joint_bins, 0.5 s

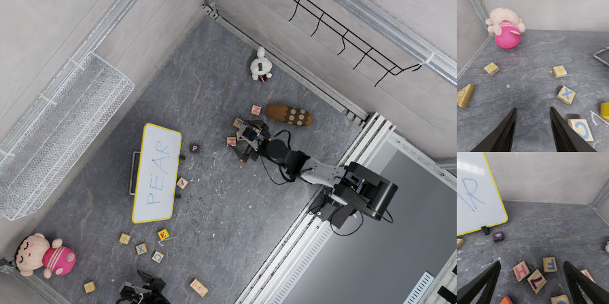R joints 6 88 20 46 0 1, 379 -260 89, 92 9 -38, 10 -99 -1, 93. L joints 2 85 21 31 -3 -1, 361 322 58, 83 7 -56, 8 -100 0, 51. Camera 321 -123 1210, 5 -6 -100, -80 -60 0

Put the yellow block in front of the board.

128 128 128 128 128 128 255 97 131 156 78 137 135 137
